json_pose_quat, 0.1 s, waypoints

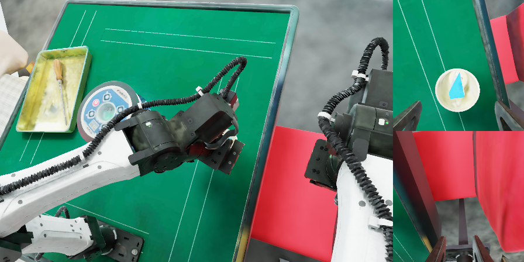R 274 -243 420, -1 1 -100, -12 -99 -1, 32. L 298 -10 380, 31 -10 -94, -28 -96 1, 90. Camera 173 -168 956, 22 34 -91, 29 -92 -27
{"right": {"position": [0.274, -0.243, 0.420], "rotation": [0.006, -0.998, 0.060, 0.003], "gripper": 0.032}, "left": {"position": [0.298, -0.010, 0.380], "rotation": [0.028, 0.976, -0.137, 0.164], "gripper": 0.090}}

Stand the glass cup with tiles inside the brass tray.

{"right": {"position": [0.274, -0.244, 0.420], "rotation": [0.001, -0.998, 0.063, 0.005]}, "left": {"position": [0.300, -0.008, 0.377], "rotation": [0.024, 0.977, -0.132, 0.165]}}
